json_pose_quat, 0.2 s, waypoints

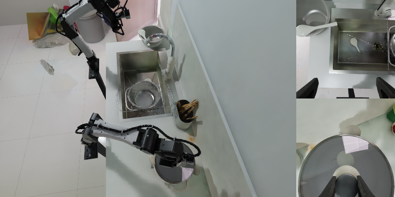R 474 -521 465, 54 -24 -81, -41 -91 0, 34. L 281 358 539, 49 0 -87, 2 -100 1, 94. Camera 324 -612 1245, 7 49 -87, 99 -14 0
{"right": {"position": [0.474, -0.521, 0.465], "rotation": [0.063, 0.930, -0.197, 0.305], "gripper": 0.034}, "left": {"position": [0.281, 0.358, 0.539], "rotation": [0.002, 0.968, 0.012, 0.251], "gripper": 0.094}}

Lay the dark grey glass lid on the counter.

{"right": {"position": [0.470, -0.518, 0.484], "rotation": [0.059, 0.935, -0.199, 0.287], "gripper": 0.000}}
